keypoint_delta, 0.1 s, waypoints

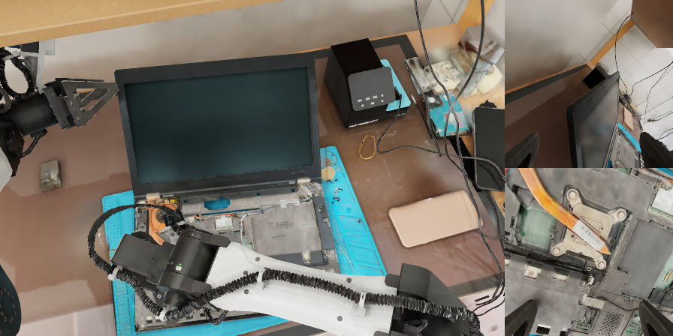R -75 724 180, -2 97 24, 90 -8 43, 94. L -241 578 462, 84 12 53, 47 -65 -59, 94. Camera 768, 0 88 48, 100 0 0

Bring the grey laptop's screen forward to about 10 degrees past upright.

R512524497513505498511495498 L530511506502501494505501497
